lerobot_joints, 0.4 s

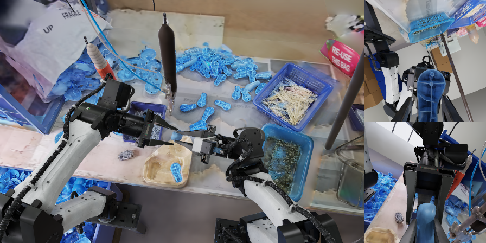R joints 23 67 21 54 -64 -23, 195 16 262, 5 100 6, 86 -7 51, 22. L joints -10 65 55 -52 63 -98, 198 42 255, 5 -92 -40, 93 -10 35, 38. Camera -78 -44 851, 48 9 -87, 16 -99 -2
{"right_j1.pos": 23.0, "right_j2.pos": 67.0, "right_j3.pos": 20.9, "right_j4.pos": 54.3, "right_j5.pos": -64.5, "right_j6.pos": -23.3, "right_grip.pos": 23, "left_j1.pos": -10.0, "left_j2.pos": 64.5, "left_j3.pos": 54.6, "left_j4.pos": -52.1, "left_j5.pos": 63.3, "left_j6.pos": -98.0, "left_grip.pos": 40}

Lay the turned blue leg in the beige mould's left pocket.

{"right_j1.pos": 22.9, "right_j2.pos": 67.6, "right_j3.pos": 20.5, "right_j4.pos": 53.7, "right_j5.pos": -63.5, "right_j6.pos": -23.4, "right_grip.pos": 12, "left_j1.pos": -10.0, "left_j2.pos": 63.6, "left_j3.pos": 54.9, "left_j4.pos": -51.6, "left_j5.pos": 66.4, "left_j6.pos": -97.8, "left_grip.pos": 41}
